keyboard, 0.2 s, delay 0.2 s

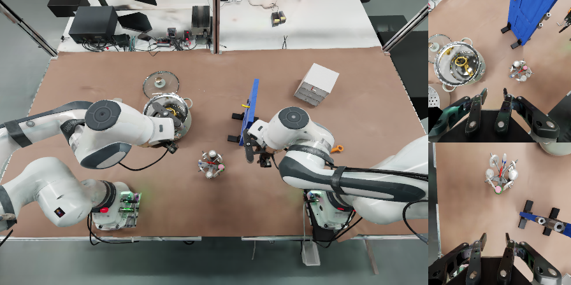R 192 733 208, -2 100 -1, -11 0 99, 47. L -179 645 236, 16 97 19, 75 1 -66, 43. Camera 935, -1 94 35, 100 1 0

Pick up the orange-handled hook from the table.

R> d10 r1 w4 e3 x6
